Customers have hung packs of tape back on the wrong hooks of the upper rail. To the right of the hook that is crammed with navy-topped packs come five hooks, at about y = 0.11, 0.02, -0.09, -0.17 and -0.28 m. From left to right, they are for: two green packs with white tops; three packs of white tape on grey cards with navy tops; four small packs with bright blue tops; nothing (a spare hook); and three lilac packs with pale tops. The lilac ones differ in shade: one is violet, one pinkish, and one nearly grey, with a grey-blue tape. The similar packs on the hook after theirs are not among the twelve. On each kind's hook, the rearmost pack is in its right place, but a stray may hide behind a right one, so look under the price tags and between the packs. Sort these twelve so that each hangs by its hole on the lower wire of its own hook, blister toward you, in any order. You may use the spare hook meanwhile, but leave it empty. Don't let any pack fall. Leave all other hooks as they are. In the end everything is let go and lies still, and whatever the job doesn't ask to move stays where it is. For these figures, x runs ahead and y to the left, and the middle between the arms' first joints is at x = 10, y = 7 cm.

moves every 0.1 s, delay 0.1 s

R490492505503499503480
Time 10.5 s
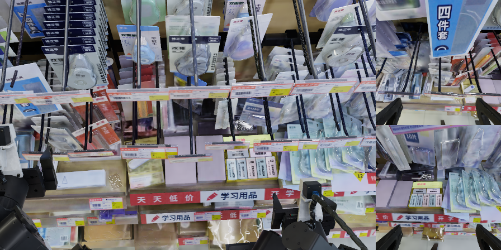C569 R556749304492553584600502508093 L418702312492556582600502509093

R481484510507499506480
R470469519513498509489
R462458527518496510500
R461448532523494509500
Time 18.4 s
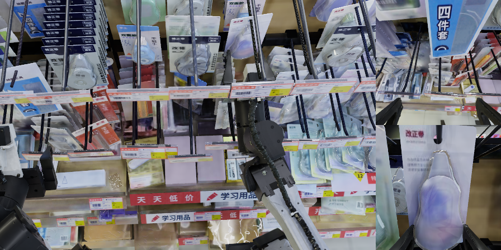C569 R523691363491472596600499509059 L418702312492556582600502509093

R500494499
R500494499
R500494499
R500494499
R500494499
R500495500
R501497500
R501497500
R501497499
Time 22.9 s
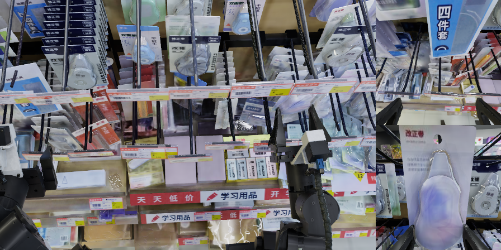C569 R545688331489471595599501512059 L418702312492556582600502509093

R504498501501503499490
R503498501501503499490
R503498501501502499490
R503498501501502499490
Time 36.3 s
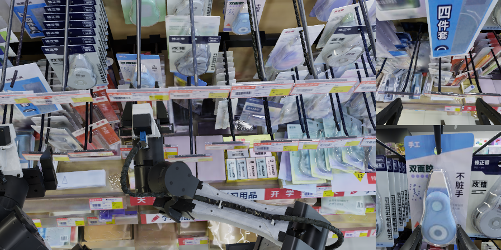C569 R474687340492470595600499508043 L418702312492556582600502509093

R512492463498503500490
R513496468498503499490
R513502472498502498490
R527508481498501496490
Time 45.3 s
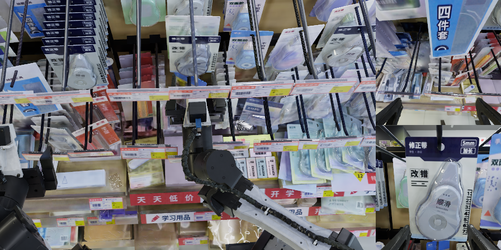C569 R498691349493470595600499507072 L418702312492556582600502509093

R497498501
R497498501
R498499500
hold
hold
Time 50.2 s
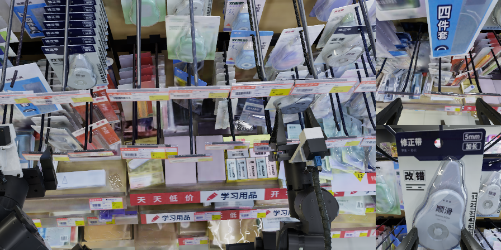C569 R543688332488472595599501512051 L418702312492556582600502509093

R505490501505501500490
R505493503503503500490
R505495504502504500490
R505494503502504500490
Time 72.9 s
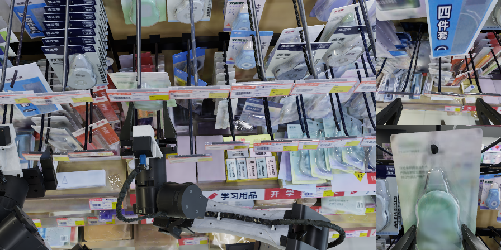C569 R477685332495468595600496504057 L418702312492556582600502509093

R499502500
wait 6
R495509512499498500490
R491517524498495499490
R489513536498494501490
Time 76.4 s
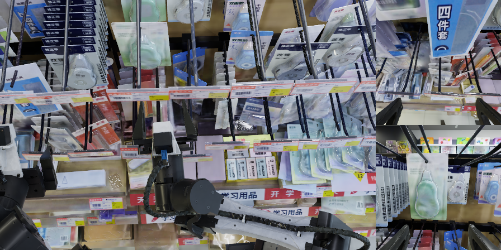C569 R484689334491471595600498509075 L418702312492556582600502509093

R534513501499497495500
R534510502499495497500
R529512503498493497500
R531518504497493495500
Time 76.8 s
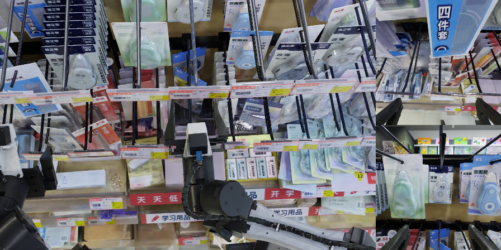C569 R499689334491471595600498508075 L418702312492556582600502509093

R518515502497493496500
R517515502497492497500
R519516503497491497500
R527518505496491497500
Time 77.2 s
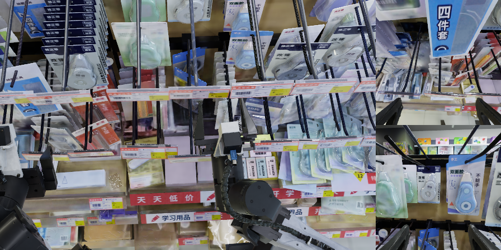C569 R512689335490472595599499511075 L418702312492556582600502509093

R529514502497490499500
R529505497498489502500
R526502495499487503500
R510503498498487501500
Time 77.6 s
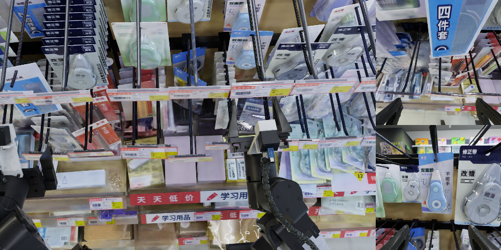C569 R530690336491471595600500510075 L418702312492556582600502509093

R510501497499487501500
R513496495502487502500
R515494494503490502500
R515493494504489502500
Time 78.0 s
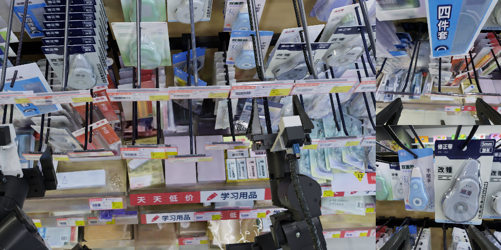C569 R539691338491473596599500510075 L418702312492556582600502509093

R513495497504486500500
R511496497504489500500
R510496498504489499500
R510499500503487498500
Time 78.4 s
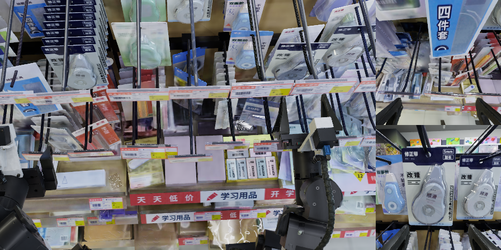C569 R549689337490470595599501511075 L418702312492556582600502509093

R522499500503492498500
R524500503502494498500
R519499504503494498500
R521498504503496497500
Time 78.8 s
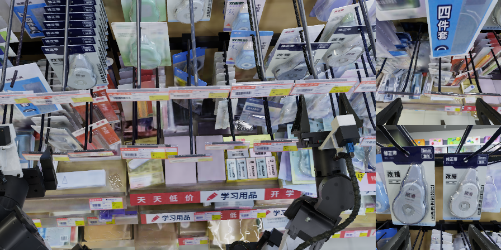C569 R559690339490470595599501511075 L418702312492556582600502509093

R527499504503499497500
R523496513504502497500
R517493520504503497500
R511489522505504496500
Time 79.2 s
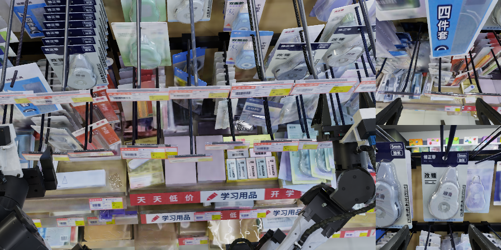C569 R569691343491471595599502510075 L418702312492556582600502509093

R511482517506507495500
R508482507507507495500
R505486506506506496500
R500487505505504496500
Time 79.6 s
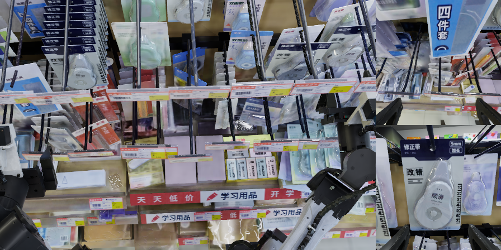C569 R572691351492472596600503509075 L418702312492556582600502509093

R499488507504503496500
R500490507504503497500
R501492506504503498500
R500495504503502498500
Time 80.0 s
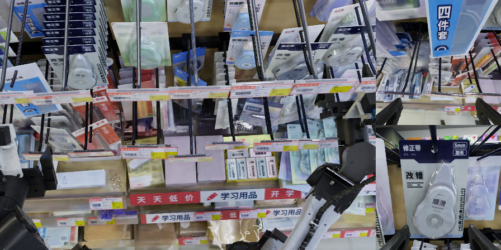C569 R572691354492471596600502509075 L418702312492556582600502509093

R499496502502501498500
R498496501502500498500
R498495500
R498495500502501498500
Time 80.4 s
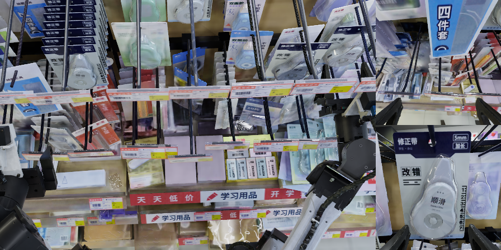C569 R572692356492472596600503509075 L418702312492556582600502509093

R498494498503501498500
R498493498503501498500
R498493498503501498500
R498493498503501498500
R498493498503501498500
R499493498503501498500
R499493498503501498500
R499494498503501498500
R499493498503501498500
R499494498503501498500
R499494498502501498500
R499493501502502498500
R499493504
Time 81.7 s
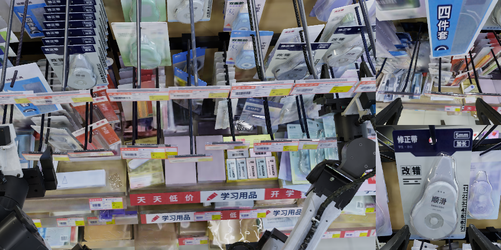C569 R571692356491472596599503510075 L418702312492556582600502509093

R499494507501502499500
R501496507500503500500
R501496506
R500495504500502500500
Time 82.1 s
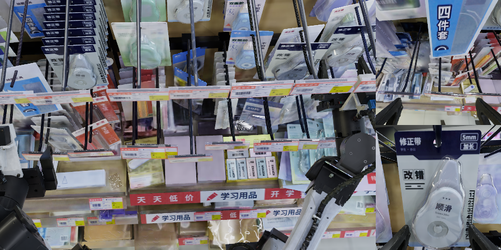C569 R570690358491472596599503510075 L418702312492556582600502509093

R501496502501502499460
R502498501502502498460
R502499501502502498477
R502499500502502498483
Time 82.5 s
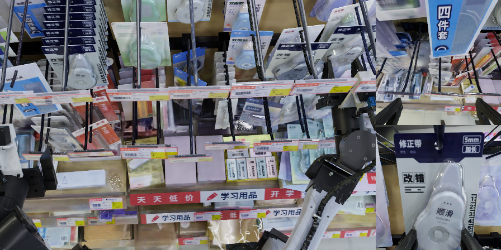C569 R570690359491472596599503510051 L418702312492556582600502509093

R502499500502502499483
R501499500502502499483
hold
hold
R502499499
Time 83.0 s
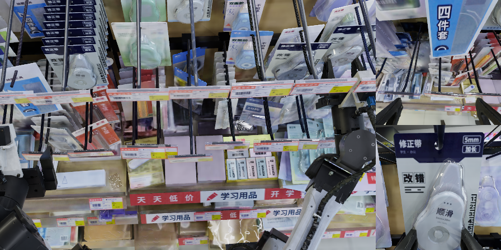C569 R570690359491472596599503510051 L418702312492556582600502509093

R502499499
hold
hold
R499505487500498500490
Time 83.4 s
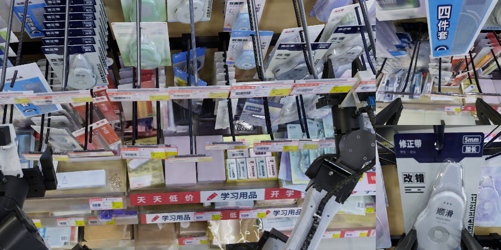C569 R570689359491471595600502510051 L418702312492556582600502509093

R497511474497495502490
R495509461498494502490
R493508456497493503490
R491508470497492503490
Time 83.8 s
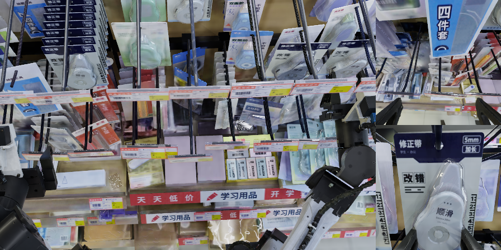C569 R571690350492470595600501508051 L418702312492556582600502509093

R491504474497492503490
R492500473497493502490
R492496469498495501490
R494499469497496502490
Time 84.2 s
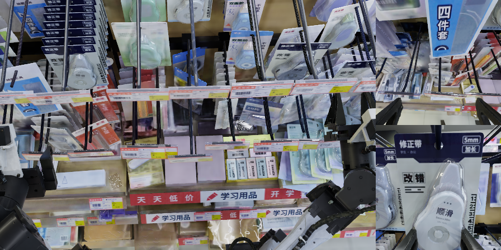C569 R572689340492470595600501509051 L418702312492556582600502509093

R491505476497498504490
R491509482497500506490
R478511491496504505490
R468512497495509505490
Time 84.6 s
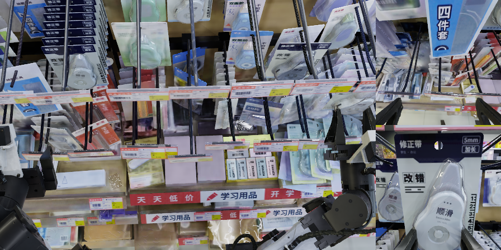C569 R570687331494469595600499506051 L418702312492556582600502509093

R476512500494509505490
R482509499494512503490
R491511500494516502490
R484510501495512503490
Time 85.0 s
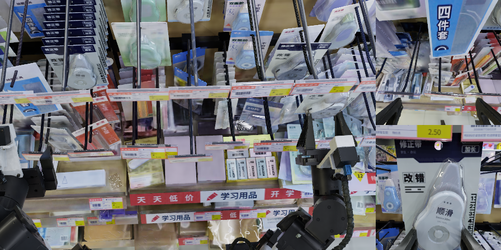C569 R555686329493468595600499507051 L418702312492556582600502509093

R485502495498513500490
R496498494500517500490
R499498495500518500490
R497499497500517501490
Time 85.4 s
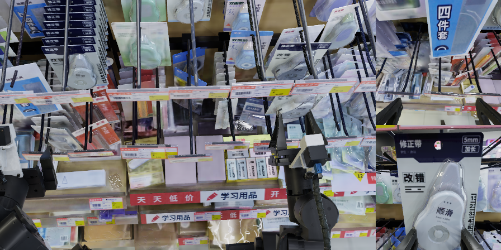C569 R542687329489469594599501512051 L418702312492556582600502509093

R496500498501518501490
R491499499501517503490
R485500501500515504490
R489497500500514504490
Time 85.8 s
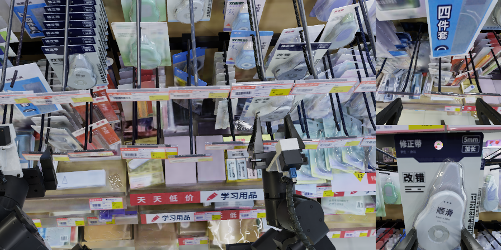C569 R532687328490468594599501510051 L418702312492556582600502509093

R491496498500512505490
R490494496501509505490
R481495496501505505490
R474498497501502504490
